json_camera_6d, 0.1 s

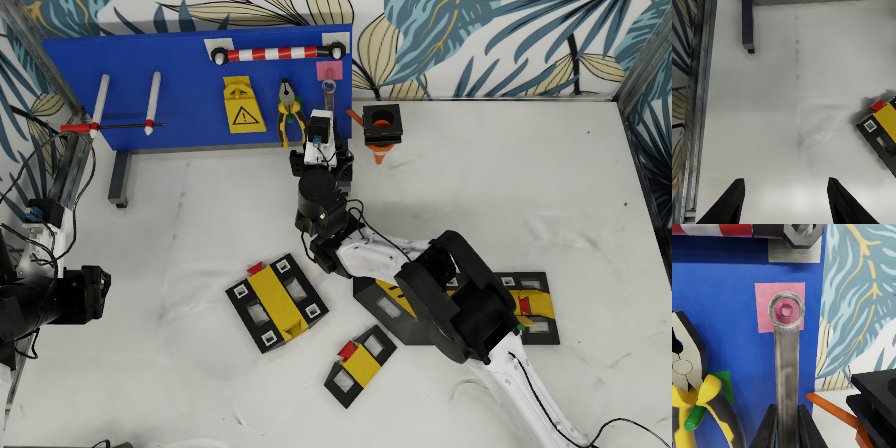R -13 -169 886, 12 -91 39, 99 10 -7, 14. L -342 77 699, 3 -11 99, 100 0 -3, 58. Camera 861, -2 -48 -88
{"right": {"position": [-0.013, -0.169, 0.886], "rotation": [-0.028, -0.399, -0.916, 0.992, 0.103, -0.075], "gripper": 0.014}, "left": {"position": [-0.342, 0.077, 0.699], "rotation": [-0.004, -0.994, -0.112, 1.000, 0.000, -0.031], "gripper": 0.058}}

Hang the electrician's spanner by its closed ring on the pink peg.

{"right": {"position": [-0.013, -0.169, 0.887], "rotation": [-0.027, -0.400, -0.916, 0.992, 0.100, -0.073], "gripper": 0.000}, "left": {"position": [-0.342, 0.077, 0.699], "rotation": [-0.003, -0.994, -0.113, 0.999, 0.000, -0.032], "gripper": 0.058}}
